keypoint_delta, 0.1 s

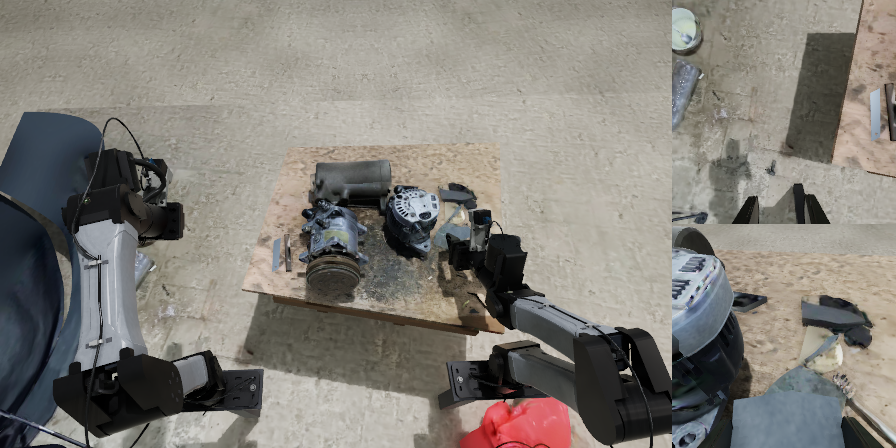R 304 802 447, -15 45 88, 99 1 16, 62. L -329 652 389, -1 89 45, 100 0 3, 26. Camera 901, 0 86 51, 100 0 0

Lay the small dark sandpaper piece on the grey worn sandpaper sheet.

R510519532490498494478494505 L500500500505500500496499500
